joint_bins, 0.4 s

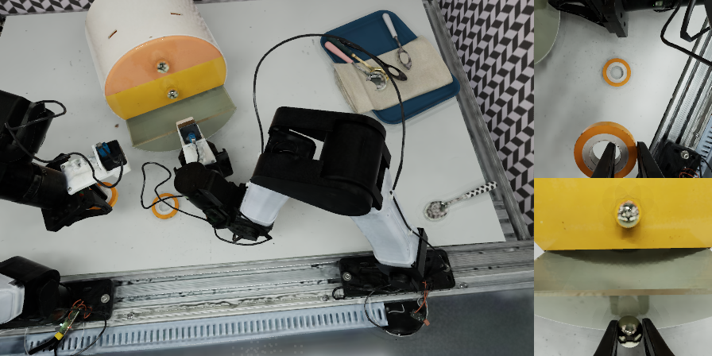R joints 67 120 42 56 46 16, 281 55 61, 91 32 -26, 33 -94 0, 24. L joints -24 52 44 -67 16 40, 136 191 135, 10 -37 -92, -92 -39 5, 18. Camera -109 -67 713, 42 -3 -91, -9 -100 -1

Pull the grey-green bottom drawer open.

141 120 115 127 140 136 59 154 164 143 143 132 142 44
